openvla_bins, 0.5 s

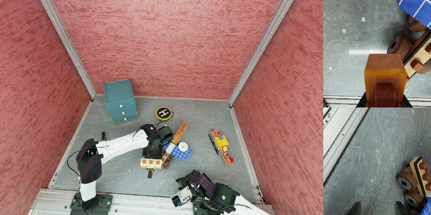R 91 389 729, -58 24 78, -36 -93 2, 44. L -44 270 787, -1 65 76, 100 6 -4, 31. Camera 896, 1 -64 -77

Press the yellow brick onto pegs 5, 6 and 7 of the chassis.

128 128 128 128 128 128 120 144 138 128 128 154 158 0
